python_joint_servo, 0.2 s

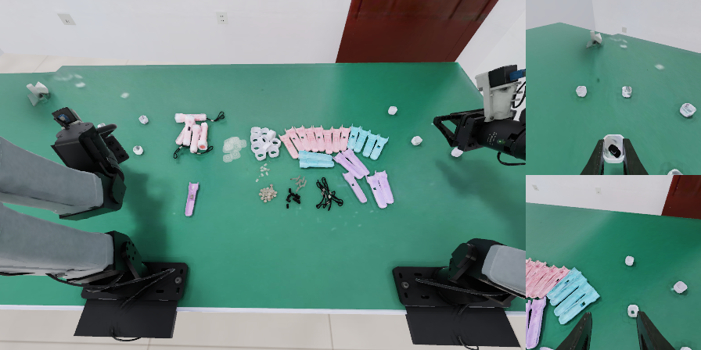R joints -27 66 29 0 -39 -22, 323 -351 138, 84 29 -46, 31 -95 -5, 42. L joints 17 81 9 53 -23 -7, 292 469 84, 71 63 -32, 65 -76 -2, 18. Camera -68 43 522, 53 3 -85, 2 -100 -2
right.servo_j([-0.467, 1.147, 0.507, -0.001, -0.688, -0.386])
right.gripper.move(0.042)
left.servo_j([0.302, 1.422, 0.153, 0.922, -0.393, -0.118])
left.gripper.move(0.018)

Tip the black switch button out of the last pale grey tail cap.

right.servo_j([-0.479, 1.132, 0.520, 0.000, -0.674, -0.402])
right.gripper.move(0.043)
left.servo_j([0.296, 1.133, 0.144, 0.606, -0.152, -0.052])
left.gripper.move(0.015)
